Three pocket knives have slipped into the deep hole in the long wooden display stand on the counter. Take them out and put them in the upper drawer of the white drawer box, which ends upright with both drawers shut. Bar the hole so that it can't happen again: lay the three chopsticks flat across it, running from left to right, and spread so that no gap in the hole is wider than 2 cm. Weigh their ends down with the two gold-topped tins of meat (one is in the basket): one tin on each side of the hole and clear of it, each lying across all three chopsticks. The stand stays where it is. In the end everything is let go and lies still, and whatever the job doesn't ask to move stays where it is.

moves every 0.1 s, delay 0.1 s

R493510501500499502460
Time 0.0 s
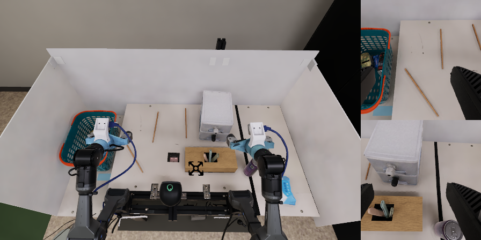C556 R578677348498563577600498504093 L438679351502566575600500497094

R487520502499498504460
R479533503494498505460
R481528505495500503465
R475538507491502504477
R469552509483503501491
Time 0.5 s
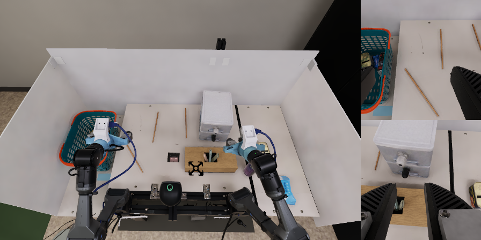C556 R570687347491569572600505509031 L438679351502566575600500497094

R461566509475502499500
R459566508475502496500
R461561507477502494500
R468546506484502495500
R475534505490501497500
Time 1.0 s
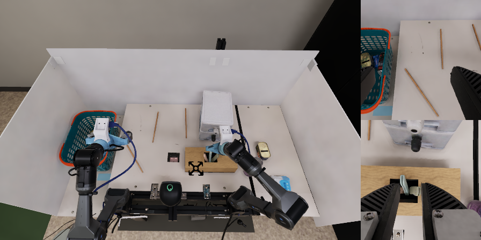C556 R556713350498589546600501504026 L438679351502566575600500497094

R485519504496501499500
R492507503
R496502502
R497501502
R498501502
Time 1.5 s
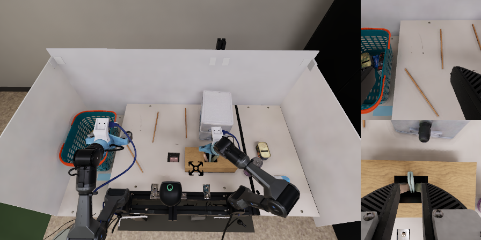C556 R552719351500592539600499502026 L438679351502566575600500497094

R498501503
R499501502
hold
hold
hold
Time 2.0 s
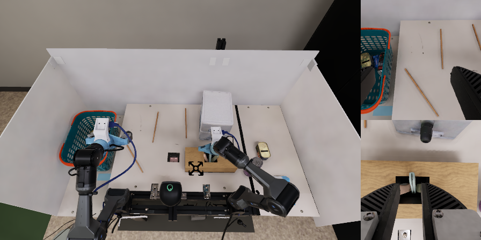C556 R551720351500592540600499503026 L438679351502566575600500497094

hold
R500510506493499500500
R499520511487499501500
R498529514483498501500
R496531515483499503500
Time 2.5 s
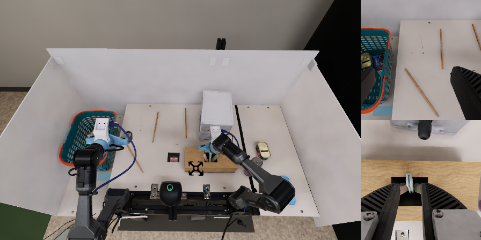C556 R552725353502595531600498502026 L438679351502566575600500497094

R496528511488499503500
R496524507493499502500
R496519505497500501500
R498520502497500501500
R499513501
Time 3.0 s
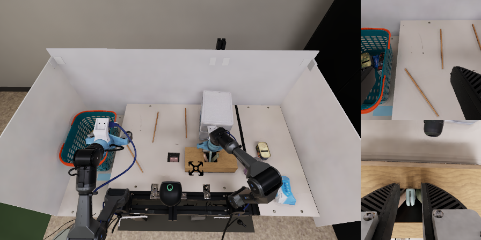C556 R551736356500599517600499504026 L438679351502566575600500497094

R500506500
R500503500
R500503500
R500503500499501501474
R500503500499501501474
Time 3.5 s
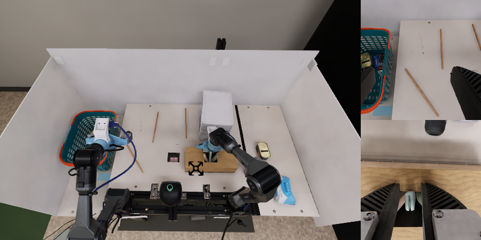C556 R551738356500599516600500504020 L438679351502566575600500497094

R501503499499501500487
R502503499499500499490
R502503499499500499490
R502503499499500500489
R502488499503501501490
R503473498507501501490
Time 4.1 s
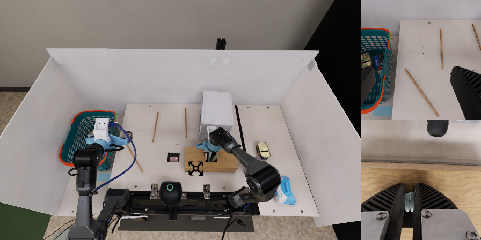C556 R550738356499599516600500504011 L438679351502566575600500497094

R504457498512501502490
R504443498516501504490
R506433500519500507490
R509428502521501509490
R509437503518501509490
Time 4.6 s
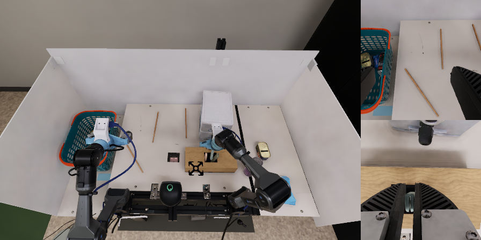C556 R553723356495595532600504502011 L438679351502566575600500497094

R510448502515500507490
R507467500510500504490
R502479498506499503490
R500486498503499502490
R499487498502499502490
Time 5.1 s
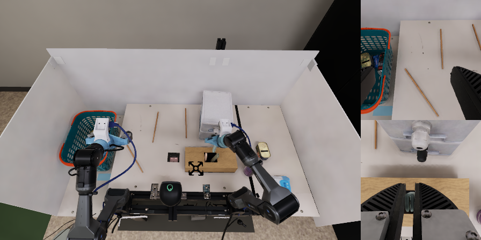C556 R555710358490589545599510502011 L438679351502566575600500497094

R499487498502499502490
R498487498503500502490
R499490498502500502490
R499494499
R499497499
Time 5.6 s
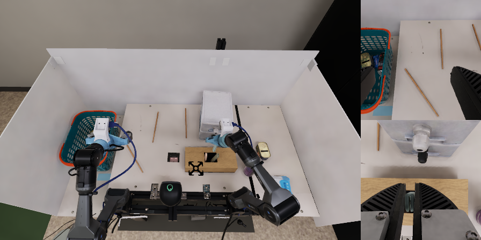C556 R556708357489588547599511503011 L438679351502566575600500497094

hold
hold
hold
R511492502503501500490 L510502502501502496463
R522484504506503500490 L519504504502504491463
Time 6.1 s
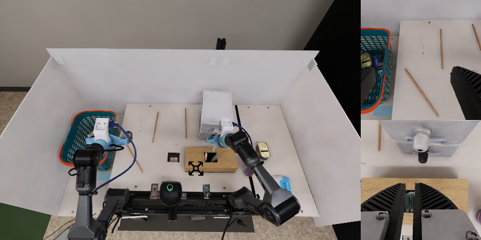C556 R556707357488588547599512503011 L438679351502566575600500497088

R535475507509504500490 L543509509496507483476
R542470508510504499490 L563512514491511476494
R544468508511504497490 L575514517487511473500
R544468507512504496490 L579516520485510474500
R543469507511505495490 L583515520485509477500
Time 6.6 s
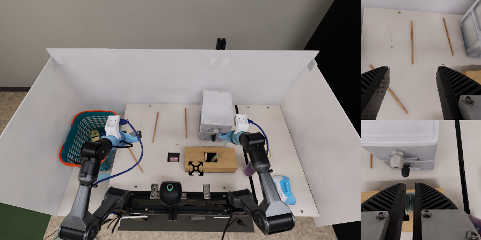C556 R571696360492581558599512497011 L457685355527570566596476486058

R543469507511505495490 L583514519485508479500
R534474507509504496490 L583513519485507483500
R527480505508503496490 L583512519485506485500
R514489503505501497490 L582512519485505488500
R507495502503500498490 L582511519486504489500
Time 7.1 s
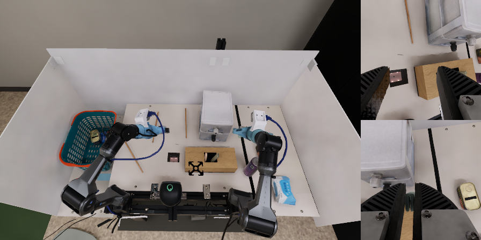C556 R586686362501573568599508491011 L490694362550575543586452484058

R503497503 L582512518487504491500
R502497503 L582512518487504492500
R502498503 L582512517487504494500
R502498503 L582513517487503495500
R502498503 L574512513488503496500
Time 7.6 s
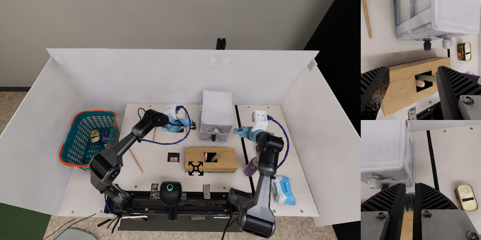C556 R587685362501572569599507491011 L523700371559577525581442489058

R501498502 L567512510489503497500
R501499502 L551509506491502498500
L539507504493502499500
L523503500496501499500
L512500498
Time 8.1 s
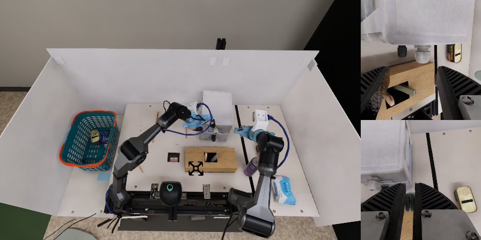C556 R587685363502571570599507491011 L546706376561578514579439494058

L505498496
L503497497
L503498497
L503498497
L502499498
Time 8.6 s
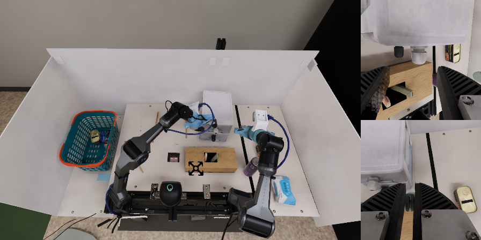C556 R587685363502571570599506491011 L548706376561578514579439494058

hold
hold
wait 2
L509509502
L517517504
L525525506
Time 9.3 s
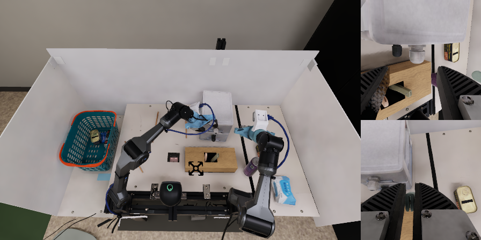C556 R587685363502571570599507491011 L549707375561578513579439494058

L528529508501500499500
L524524508
L519519508
L512508507
L506501505
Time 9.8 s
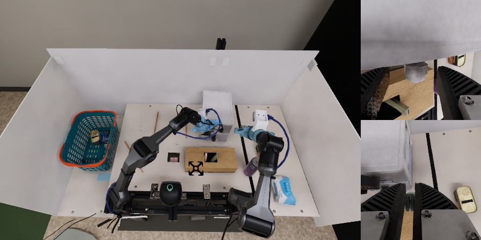C556 R587685363502571570599506491011 L558718376561578511579439495058

L502497504
L501496504
L501497504501500499460
L501497503501500499460
L500498503501500499460
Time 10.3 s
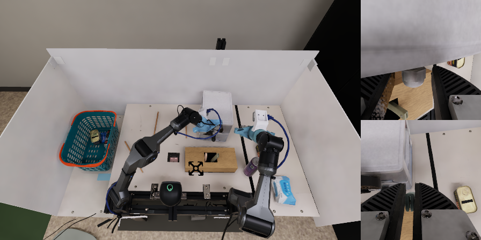C556 R587685363502571570599506491011 L559719377562578512579439494037

L500499502501500500472
L500499502501500500472
L500499502501500499472
L499499488
L498500473
L497501458
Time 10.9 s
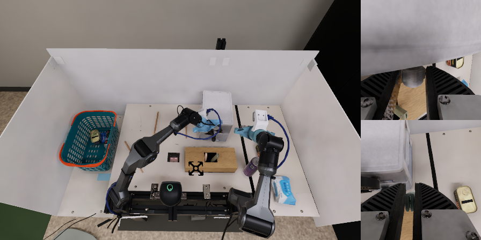C556 R587685363502571570599506491011 L559718376562577513578438494029

L497502449499500501490
L497501453
L497501458
L497501472
L498500484
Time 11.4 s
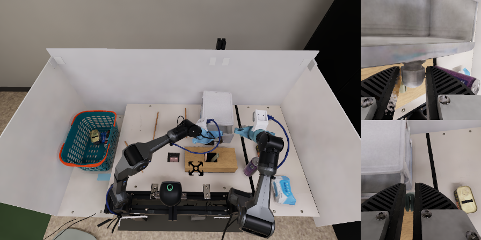C556 R587685363502571570599506491011 L558718360562577513578438493029

L499500492
L499500494
L499500494
L498500494
L498500494
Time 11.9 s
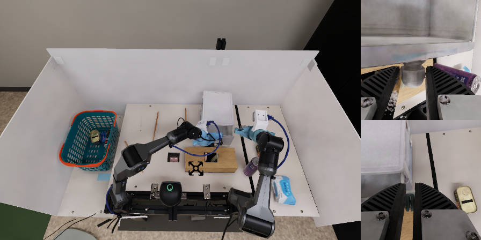C556 R587685363502571570599506491011 L558718358562577513578438493029

L498500495
L499500497
hold
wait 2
L499501500499500500520
L499500500499500500520
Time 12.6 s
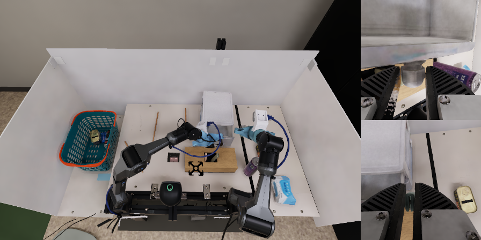C556 R587685363502571570599507491011 L558718357562577513578438493030

L493487498499500500517
L489473498
L481456497
L476444499
L460452508506498503500
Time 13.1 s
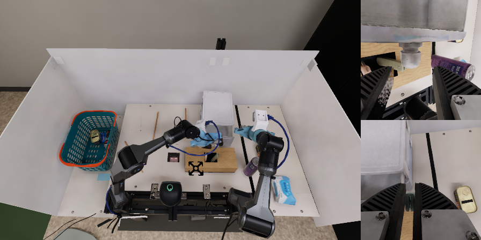C556 R587685363502571570599507491011 L554710353561578510579439495047

L446465518509496507500
R486500506498499506490 L435489529511494512483
R473501513498498511490 L429506536513493515483
R457500520496497517490 L427520540512494518490
R449499525494496519490 L428524541512495519500
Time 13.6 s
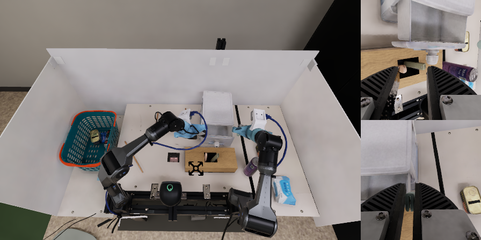C556 R582685365496572569599512493011 L531699360551583523586448494032

R444498528493496520490 L431527544511497519500
R442498528492497519490 L434528546510498518500
R453509523491497516490 L438532548508499517500
R463520519490497514490 L441534551507500516500
R478530513491496511490 L445535553505500515500
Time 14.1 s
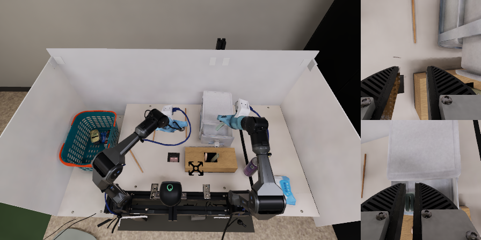C556 R562689376474577559593535494011 L503710376528590534596471495032

R487535509492496508490 L447539555504501515500
R493537504493496506490 L448543554502502515500
R496536502495497504490 L447545554501502515500
R497532502497497503490 L451541550500502513500
R497528502498498503490 L456536547499502511500
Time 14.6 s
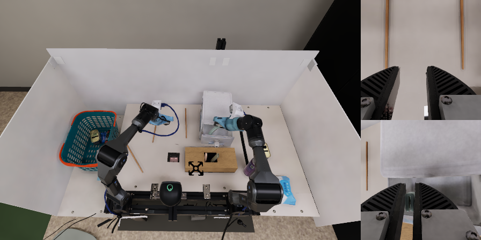C556 R557704378464580548589544493011 L481725395511593535599490496032

R497523502 L466526539500503508500
R497519501 L474519532501503506500
R498511501 L485511521502502504500
R498505501 L493506514502502502500
R498501501 L497503510502502501500
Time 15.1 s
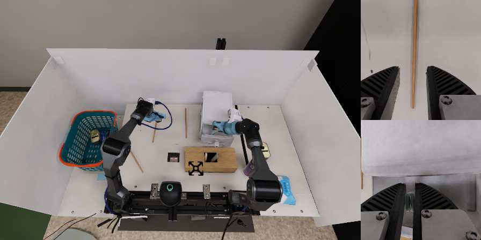C556 R557712378462580547588546494011 L469734405503594533600498496032

L498503509
R498501500 L499503509
R498501499 L499503509
R498501499 L499503507
L498502504
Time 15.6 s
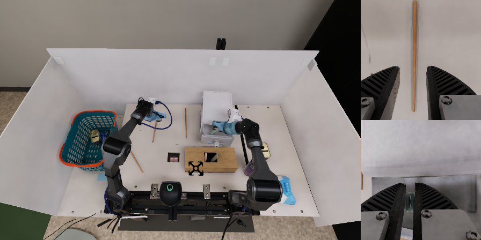C556 R556712379462579547588546494011 L469734406503594534600499494032

L499501502
hold
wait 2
R500500500499499500517
R500500500499499500517
R503487496500500498514
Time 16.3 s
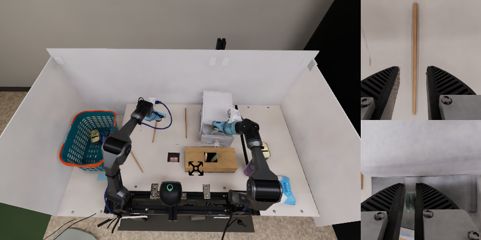C556 R556713379461580547588546494019 L469735407503594534600499494032

R506474492501501496500
R505466478503501491519
R503462465505501486519
R493475446506499482510
R486488435506499481500
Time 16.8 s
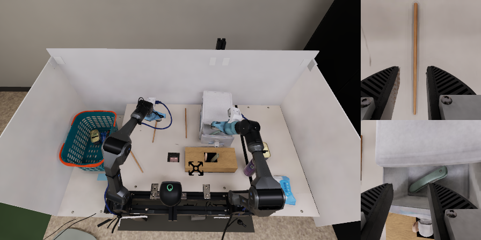C556 R556703372469581549593537497044 L469735407503594534600499494032

R480508433503497485500
R480524436500496489500
R486538454495496489500
R493545470492498488500
R500540486492500488500
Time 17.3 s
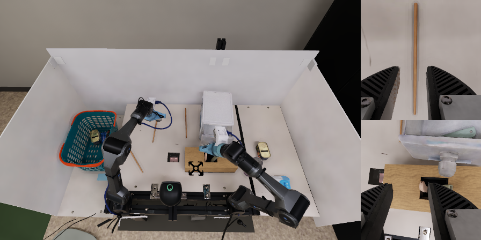C556 R544709346479585548598519508045 L469735407503594534600499494032

R504534495492500488500
R505521500495501491500
R506510501498501495500
R506503501500501497500
R505501502
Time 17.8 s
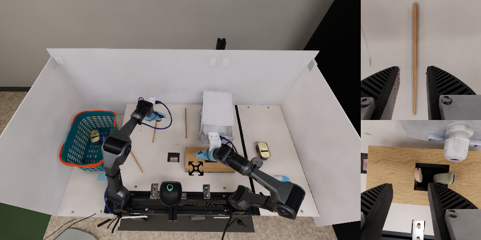C556 R544719343488591540599510508045 L469735407503594534600499494032

R505501502
R506501502
R505501501
R504501500
R503501500
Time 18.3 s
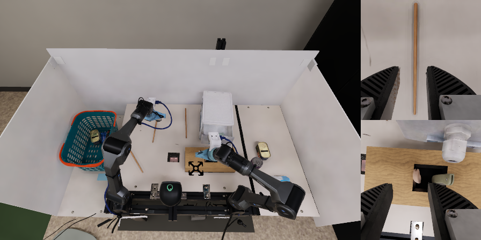C556 R544719344489591541599509508045 L469735407503594534600499494032

hold
hold
hold
R499511503499500497486
R498522506497499495486
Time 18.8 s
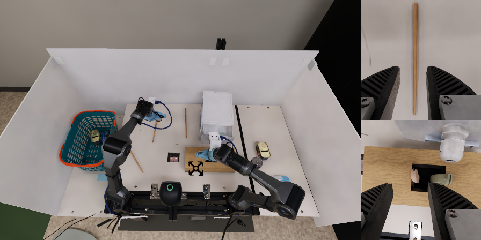C556 R545719344490591541599508508042 L469735407503594534600499494032

R497532510497499493491
R495536513497498494500
R495532514499498496500
R495526514
R495521513
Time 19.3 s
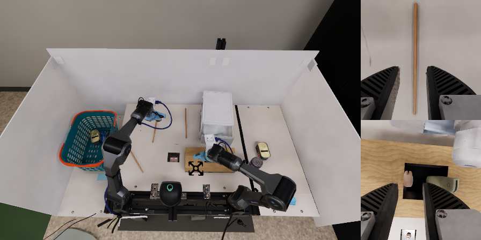C556 R545732346499593535600498508031 L469735407503594534600499494032

R495518512
R495511509
R496505506
R497503504
R498503502
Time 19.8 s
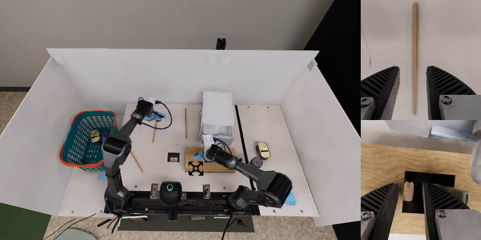C556 R545737349499593537600498509031 L469735407503594534600499494032

R498503502500500501469
R498503502500500501469
R500503501500500500483
R501503500499501500489
R501503500499501500489
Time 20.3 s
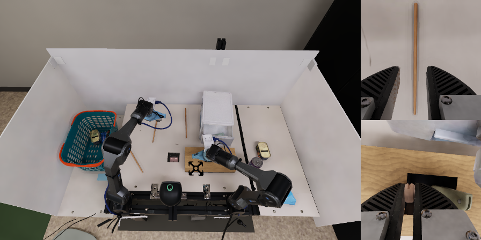C556 R544737350497593537600499509011 L469735407503594534600499494032

R501503500499500499490
R502489498502500501490
R504475496504500503490
R505461494507501504490
R505448493510500506490
R503437496511502510490
R502431499512503515490
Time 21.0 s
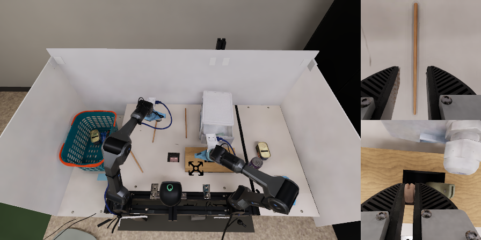C556 R546728348495590542600501508011 L469735407503594534600499494032

R503428504511505518490
R504427507511506519490
R507429511510507518490
R508431513510508516490
R508442511509506513490
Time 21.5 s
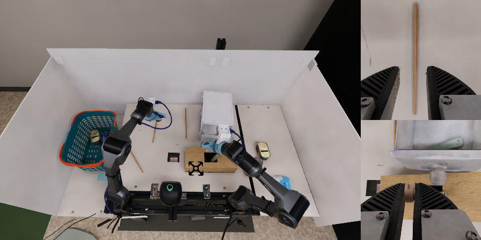C556 R548703352482581556598522499011 L469735407503594534600499494032

R506453507508505511490
R503469502506502507490
R501479499504500505490
R500485497503499503490
R499486497503499503490
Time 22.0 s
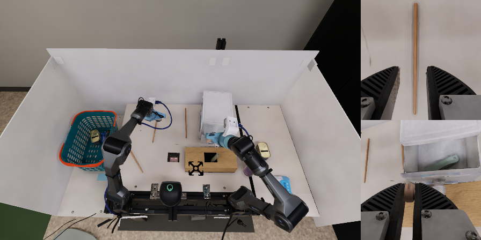C556 R550692356479576561595531494011 L469735407503594534600499494032

R499486497503499503490
R499486497503499503490
R499489497502499502490
R499493498
R499497498
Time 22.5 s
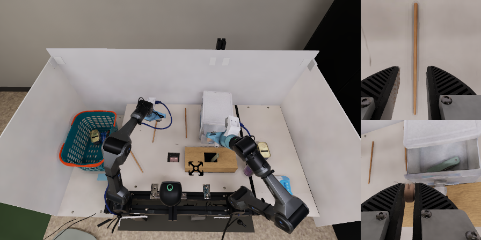C556 R550689356477574563594533495011 L469735407503594534600499494032

hold
hold
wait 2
R504499513
R507498526498500500490
R510498543496500501490
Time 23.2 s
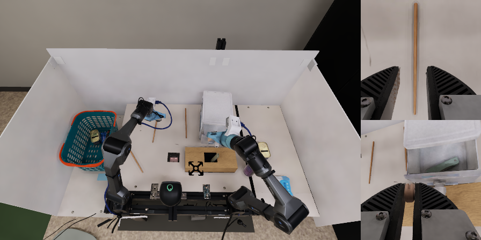C556 R551688356477574563594533495011 L469735407503594534600499494032

R510498554495499502490
R507512550494498504490
R504526540493497505490
R501534527493496505490
R499538519494497505490
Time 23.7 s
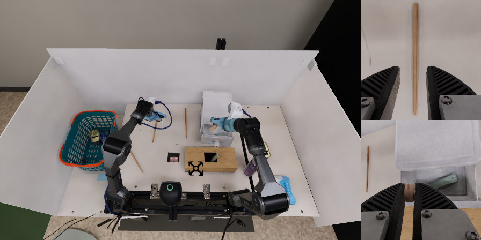C556 R555692373473579555593536493011 L469735407503594534600499494032

R498540514494498504490
R499539512495499504490
R499536511496499504490
R500533510497500503490
R500528508
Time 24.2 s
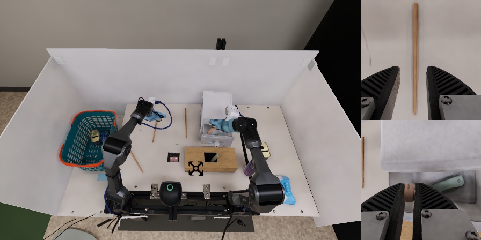C556 R554706377467581547591541494011 L469735407503594534600499494032

R500524507
R501517506
R502511505
R501508503
R501507502
